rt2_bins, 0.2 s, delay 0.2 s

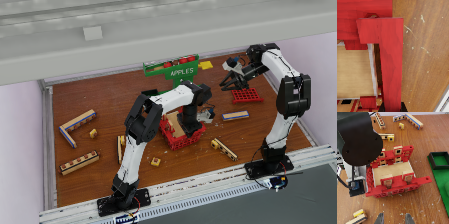R 275 -178 254, 7 86 -51, 100 -8 0, 24. L 184 -6 104, -4 -1 -100, -98 -19 4, 12. Camera -598 311 1164, 65 -19 -74, -27 -96 1

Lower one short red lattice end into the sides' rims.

0 137 115 116 110 126 126 125 128 127 128 127 126 128 177
